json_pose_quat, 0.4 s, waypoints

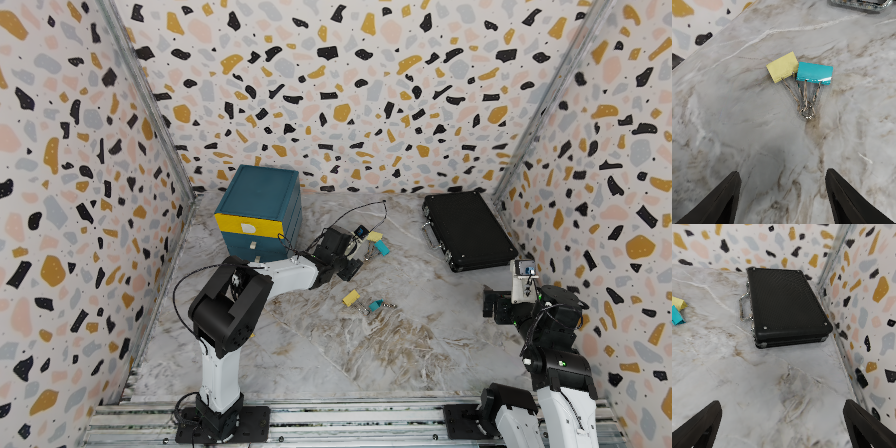R 233 -346 210, 88 -14 -46, -7 -98 16, 89. L 414 12 86, 64 -38 -67, -65 -73 -21, 63. Camera -147 76 874, 66 -3 -75, -1 -100 3
{"right": {"position": [0.233, -0.346, 0.210], "rotation": [0.088, 0.855, 0.013, 0.510], "gripper": 0.089}, "left": {"position": [0.414, 0.012, 0.086], "rotation": [0.049, 0.836, -0.366, 0.406], "gripper": 0.063}}

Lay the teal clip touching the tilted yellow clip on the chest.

{"right": {"rotation": [0.087, 0.855, 0.013, 0.510]}, "left": {"position": [0.473, -0.087, 0.090], "rotation": [0.048, 0.817, -0.450, 0.357]}}
